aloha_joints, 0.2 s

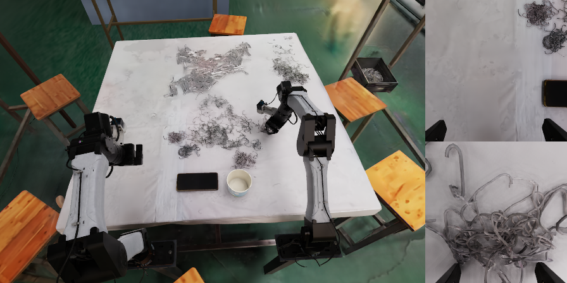R joints -1 144 125 -64 -7 -47, 514 -261 14, 12 13 -98, 73 -68 0, 72. L joints 11 69 68 -64 5 10, 272 322 207, 43 1 -90, 1 -100 0, 94. Camera -139 37 868, 57 -1 -82, -5 -100 -2
[0.201, 1.198, 1.182, -1.111, 0.084, 0.176, 1.00, -0.012, 2.517, 2.181, -1.117, -0.127, -0.827, 0.76]

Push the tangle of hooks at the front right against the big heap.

[0.201, 1.198, 1.182, -1.111, 0.084, 0.176, 1.00, 0.008, 2.533, 2.158, -1.067, -0.152, -0.803, 0.76]
